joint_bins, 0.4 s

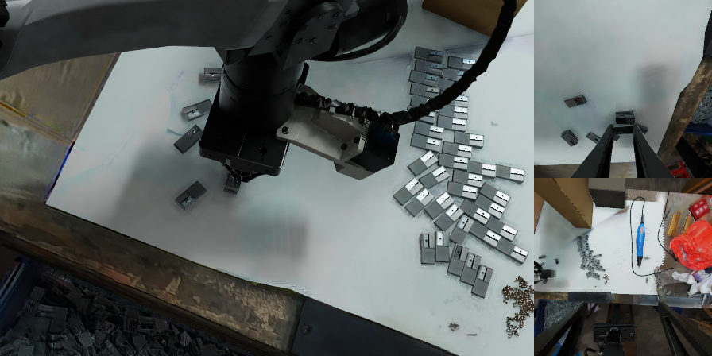R joints -12 77 98 -84 -5 -11, 274 -354 312, 46 -1 -89, -1 -100 1, 93. L joints -43 128 103 -65 5 45, 303 5 43, -6 -7 -100, -100 -4 6, 27. Camera 1 -1 699, 41 -2 -91, 29 -95 15

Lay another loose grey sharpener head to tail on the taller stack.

128 128 128 128 128 128 255 128 128 129 128 128 128 44
